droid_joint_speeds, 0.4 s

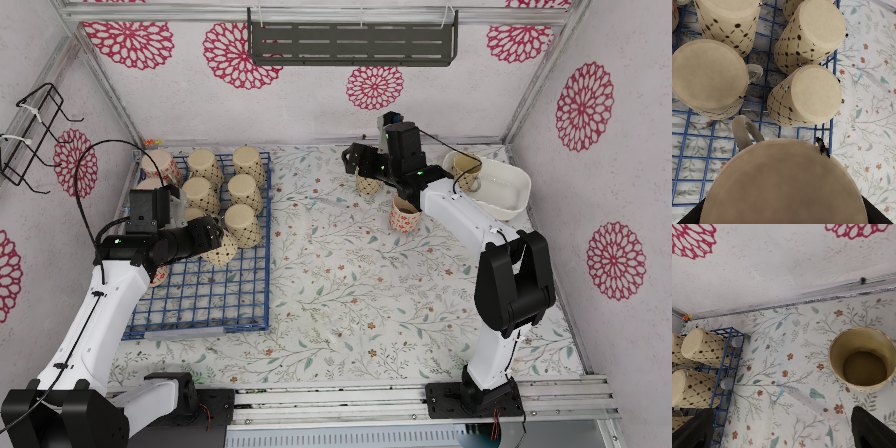R joints 21 108 87 -13 -8 28, 505 -86 214, 73 42 -54, 17 -87 -46, 92. L joints -1 70 57 -43 11 -20, 314 266 186, 56 -20 -80, 15 -93 33, 74. Camera -104 0 913, 52 -2 -85, -3 -100 1

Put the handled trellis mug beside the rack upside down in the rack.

[-0.02, 0.22, 0.29, -0.21, 0.15, -0.31, 0.00, 0.08, 0.04, -0.35, 0.35, -0.23, 0.23, 0.64]
